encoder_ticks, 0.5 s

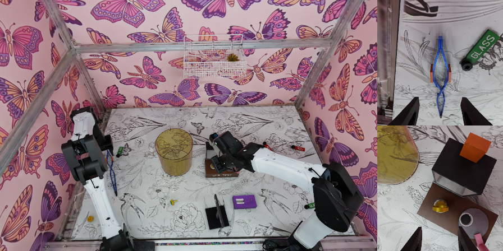R joints 41 95 65 -31 6 12, 314 -52 116, 42 25 -87, 47 -88 -2, 43. L joints 22 137 121 -84 0 1, 392 460 64, -16 -6 -99, 36 -93 0, 54. Camera -117 66 887, 64 0 -77, -2 -100 -2
2509,3131,2793,1693,2112,2181,43,2295,3605,3419,1097,2047,2056,54

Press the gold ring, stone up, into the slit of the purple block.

2517,3139,2793,1693,2137,2190,44,2295,3605,3419,1097,2047,2056,54
